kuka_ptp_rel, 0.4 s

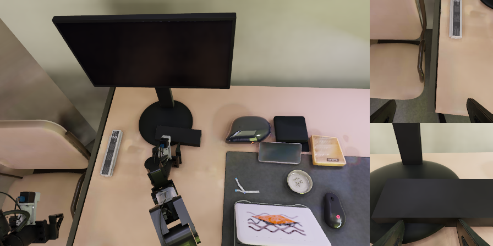R joints 28 145 85 42 33 9, 586 -27 24, 96 -11 -27, -11 -99 1, 67. L joints 26 58 50 -47 14 19, 256 311 182, 60 4 -80, 6 -100 0, 90. Camera 142 -205 985, 49 11 -86, 7 -99 -9

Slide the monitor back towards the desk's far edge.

R: PTP_REL {A1 -0.77, A2 1.62, A3 2.12, A4 -0.35, A5 -1.71, A6 -1.19}
R: GRIP(67.6)
L: GRIP(89.8)
